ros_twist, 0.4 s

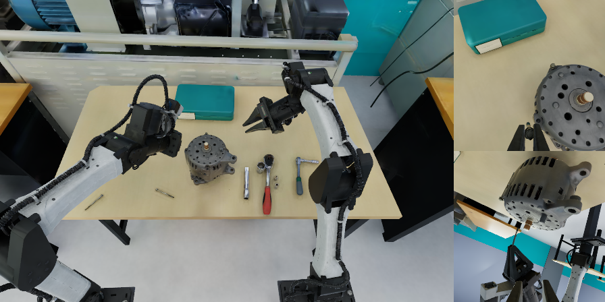R 416 -131 245, 0 78 -63, -88 -30 -37, 18. L 414 82 210, 66 -35 -67, -47 -88 0, 8. Camera -82 -37 844, 57 -4 -82, -4 -100 2

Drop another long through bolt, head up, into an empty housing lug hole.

right_twist: {linear: {x: 0.000, y: 0.000, z: 0.000}, angular: {x: 0.00, y: 0.00, z: 0.00}}
right_gripper: {position: 0.018}
left_twist: {linear: {x: 0.002, y: 0.003, z: -0.001}, angular: {x: -0.01, y: 0.00, z: 0.01}}
left_gripper: {position: 0.000}
